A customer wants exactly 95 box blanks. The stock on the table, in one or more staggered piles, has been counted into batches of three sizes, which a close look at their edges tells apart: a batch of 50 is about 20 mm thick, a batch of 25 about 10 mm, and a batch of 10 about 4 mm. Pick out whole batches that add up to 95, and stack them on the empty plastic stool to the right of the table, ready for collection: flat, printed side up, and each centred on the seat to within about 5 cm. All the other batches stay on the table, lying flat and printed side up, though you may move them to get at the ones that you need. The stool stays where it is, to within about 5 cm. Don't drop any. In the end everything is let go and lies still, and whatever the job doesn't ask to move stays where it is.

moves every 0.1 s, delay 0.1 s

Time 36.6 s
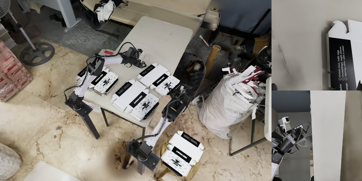C556 R565790449442509581505600492012 L511781512565568532567468433092

R500459500 L484481524504500498500
R501452500 L497484511504502498500
R502449499 L503486505504502498500
R503448498503499500490 L504486504504502498500
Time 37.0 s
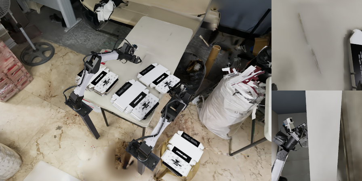C556 R565784449442511581501599488011 L503779520565568534569467435092

R503453499506498498490 L504487504504501499500
R502456499507497498490 L504487505504501499500
R502458499508497497490 L504487505504501499500
R502459499508497496490 L503489505504500499500
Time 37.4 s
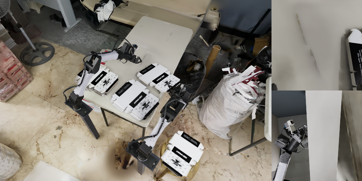C556 R564782449443512581498599484011 L504778520566567534568468434092

R502459499508496496490 L501494503
R503459499509496495490 L500497502
R502460499509496495490 L500497502
R501463498509495495490 L500498502
